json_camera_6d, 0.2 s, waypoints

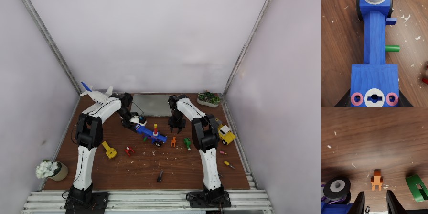R 91 152 950, -7 77 63, 98 18 -11, 33. L -145 131 959, 46 71 54, -41 71 -58, 52. Camera 896, 1 -63 -78
{"right": {"position": [0.091, 0.152, 0.950], "rotation": [0.196, -0.609, 0.769, 0.978, 0.181, -0.106], "gripper": 0.033}, "left": {"position": [-0.145, 0.131, 0.959], "rotation": [0.784, -0.047, -0.619, -0.411, 0.707, -0.575], "gripper": 0.052}}

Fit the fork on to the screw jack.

{"right": {"position": [0.093, 0.164, 0.948], "rotation": [0.211, -0.563, 0.799, 0.975, 0.175, -0.135], "gripper": 0.034}, "left": {"position": [-0.145, 0.130, 0.959], "rotation": [0.783, -0.049, -0.620, -0.411, 0.707, -0.575], "gripper": 0.038}}
